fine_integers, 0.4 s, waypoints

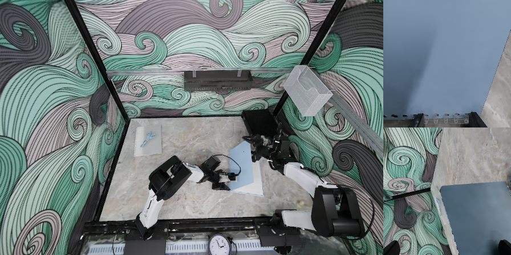R 366 -210 171, 66 63 -41, -34 -23 -91, 93. L 207 -113 15, -18 -79 -59, -98 20 2, 42. Camera -103 95 889, 64 -1 -76, -2 -100 -1
36586,-21012,17140,-18326,8622,-4756,9289,20663,-11278,1476,14644,-17800,7179,4233

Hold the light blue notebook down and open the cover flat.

37595,-20862,19547,-18170,8601,-5590,9336,20650,-11248,1465,14643,-17799,7180,0
